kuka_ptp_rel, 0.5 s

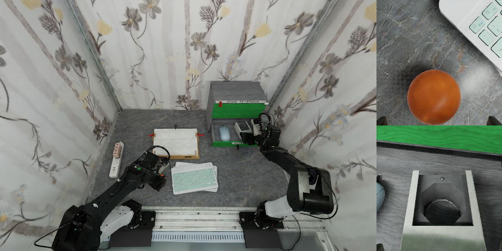R joints -7 86 45 9 -17 -10, 428 -309 150, 84 19 -52, 22 -98 0, 91. L joints -24 60 31 -42 7 13, 179 209 57, 23 -21 -95, -62 -78 2, 80. Camera -107 61 878, 63 -1 -78, 0 -100 2

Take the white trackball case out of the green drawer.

R: PTP_REL {A1 0.32, A2 3.00, A3 -0.41, A4 3.77, A5 0.07, A6 0.33}
R: GRIP(92.1)
L: PTP_REL {A1 -0.23, A2 4.06, A3 -2.05, A4 5.91, A5 0.15, A6 -0.25}
L: GRIP(80.1)
